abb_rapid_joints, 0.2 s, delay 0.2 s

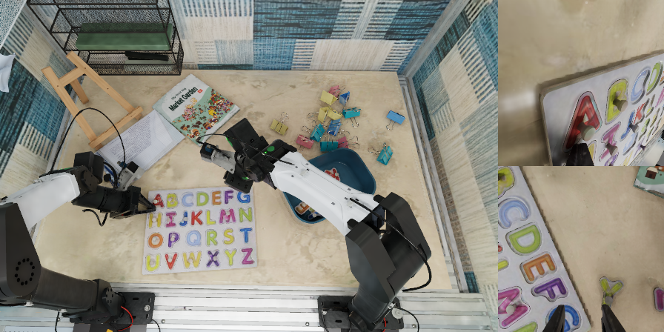R joints 40 109 81 -35 -11 -27, 327 17 83, 20 43 -88, 94 -35 4, 28. L joints 10 97 47 -45 39 9, 249 244 18, 3 -63 -77, 6 -77 64, 0. Camera 47 -41 791, 40 2 -92, 2 -100 -1
T_ROB_R: MoveAbsJ [40.3,108.8,80.8,-35.4,-10.7,-27.4], vmax, fine, tool0;
T_ROB_R: g_MoveTo 27.8;
T_ROB_L: MoveAbsJ [10.5,96.8,46.6,-45.3,38.6,8.9], vmax, fine, tool0;
T_ROB_L: g_MoveTo 0.0;

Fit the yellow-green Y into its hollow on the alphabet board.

T_ROB_R: MoveAbsJ [33.0,115.7,90.2,-46.2,-23.0,-51.1], vmax, fine, tool0;
T_ROB_R: g_MoveTo 28.1;
T_ROB_L: MoveAbsJ [10.4,97.5,45.4,-44.1,35.3,8.7], vmax, fine, tool0;
